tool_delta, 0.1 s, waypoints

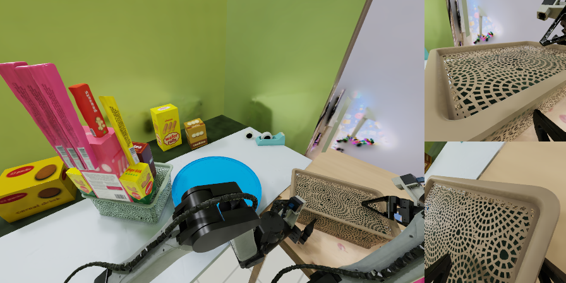R 511 462 300, -37 63 69, 87 49 1, 92. L 295 502 318, 85 0 53, 53 -1 -85, 85. Camera 554, -1 55 83, 100 1 0

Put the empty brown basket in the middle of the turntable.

R501475511505501505501 L488508506494498503501
